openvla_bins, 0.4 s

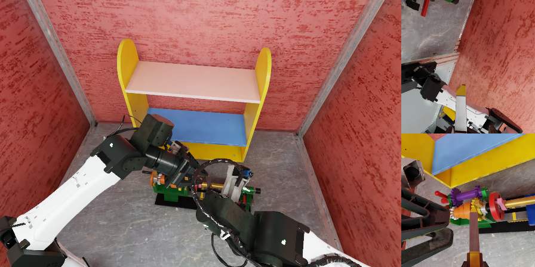R 27 159 566, -29 -23 93, 84 41 36, 11. L 2 120 582, 82 41 39, 54 -77 -34, 28. Camera 882, 3 -66 -75

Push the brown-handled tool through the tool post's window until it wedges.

135 155 155 138 151 118 0 121 125 124 128 128 128 76
